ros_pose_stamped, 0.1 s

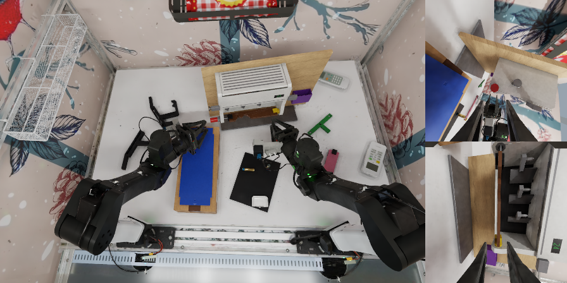R 369 -137 135, 90 39 -20, 20 3 98, 31. L 359 103 140, 71 -67 -22, 34 5 94, 35. Camera 0 5 853, 39 8 -92, 3 -100 -8
right_pose: {position: {x: 0.3689, y: -0.1370, z: 0.1355}, orientation: {x: 0.439, y: 0.637, z: 0.539, w: 0.333}}
right_gripper: {position: 0.0308}
left_pose: {position: {x: 0.3588, y: 0.1031, z: 0.1404}, orientation: {x: 0.668, y: 0.403, z: 0.164, w: 0.603}}
left_gripper: {position: 0.0349}

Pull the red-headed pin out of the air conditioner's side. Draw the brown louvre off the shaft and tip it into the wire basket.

right_pose: {position: {x: 0.3710, y: -0.1363, z: 0.1377}, orientation: {x: 0.438, y: 0.634, z: 0.544, w: 0.333}}
right_gripper: {position: 0.0309}
left_pose: {position: {x: 0.3604, y: 0.1016, z: 0.1403}, orientation: {x: 0.668, y: 0.403, z: 0.164, w: 0.604}}
left_gripper: {position: 0.0360}
